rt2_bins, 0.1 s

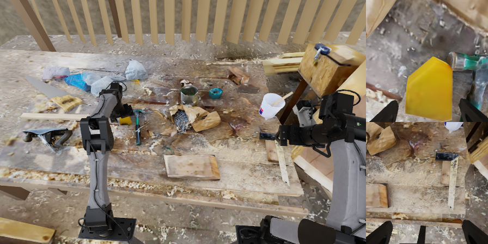R 273 -353 326, 49 1 -87, 1 -100 -1, 92. L 554 385 37, 24 3 -97, 44 -89 8, 81. Camera -104 24 852, 62 1 -78, 5 -100 2

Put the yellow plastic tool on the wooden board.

0 128 128 128 128 128 128 0 128 128 126 128 127 128 28
